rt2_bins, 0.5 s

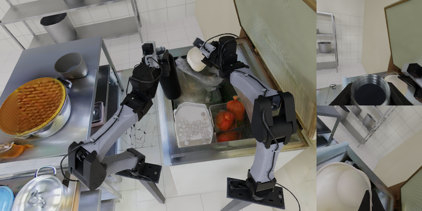R 530 7 450, 81 53 -26, 56 -54 63, 4. L 360 169 561, 99 -5 11, -6 -99 9, 51. Camera -203 -19 1044, 53 24 -81, 21 -97 -14

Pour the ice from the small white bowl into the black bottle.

0 134 131 63 131 186 122 255 100 241 125 132 122 195 171
